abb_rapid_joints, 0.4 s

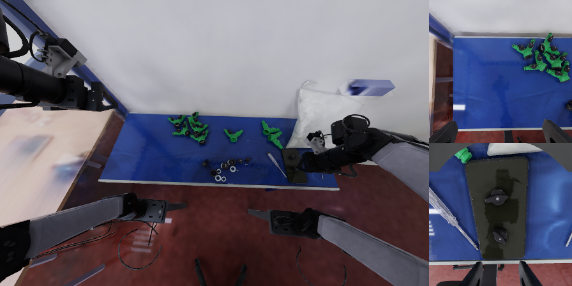R joints -12 74 47 -59 0 -12, 205 -346 78, 6 0 -100, 0 -100 0, 42. L joints 13 76 98 -84 7 10, 273 358 313, 46 1 -89, 3 -100 1, 92. Camera 49 4 562, 44 5 -90, 8 -100 -2
T_ROB_R: MoveAbsJ [-12.1,74.2,47.2,-59.0,-0.2,-11.7], vmax, fine, tool0;
T_ROB_R: g_MoveTo 42.2;
T_ROB_L: MoveAbsJ [13.4,76.3,98.3,-84.3,6.5,10.2], vmax, fine, tool0;
T_ROB_L: g_MoveTo 92.0;

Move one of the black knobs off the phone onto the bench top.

T_ROB_R: MoveAbsJ [-11.7,77.0,42.4,-51.8,-0.2,-11.3], vmax, fine, tool0;
T_ROB_R: g_MoveTo 41.9;
